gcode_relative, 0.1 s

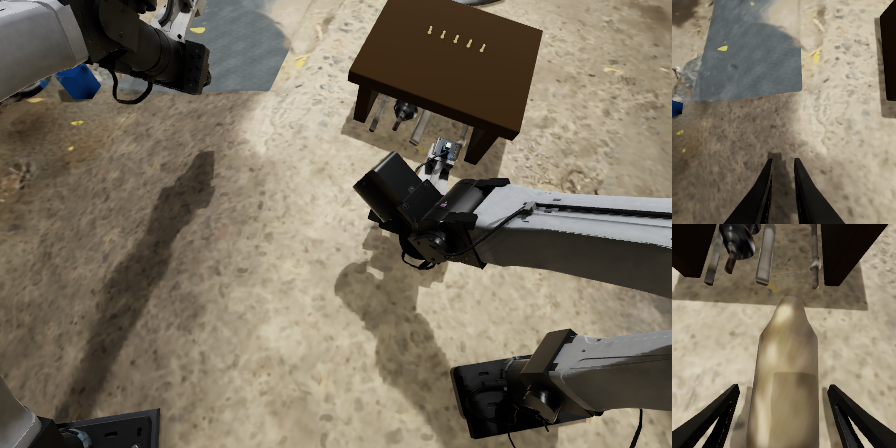R 287 -209 235, 54 -31 -78, -47 -88 2, 94. L 518 125 319, 52 -23 -82, -41 -91 0, 23. Camera 58 -2 745, 38 -12 -92, -14 -99 7

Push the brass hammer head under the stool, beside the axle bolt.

T1 G91 G1 X-1.3 Y2.1 Z0.2 A-2.3 B-4.3 C0.1 S94.2
T2 G91 G1 X0.0 Y0.0 Z0.0 A0.0 B0.0 C0.0 S24.1
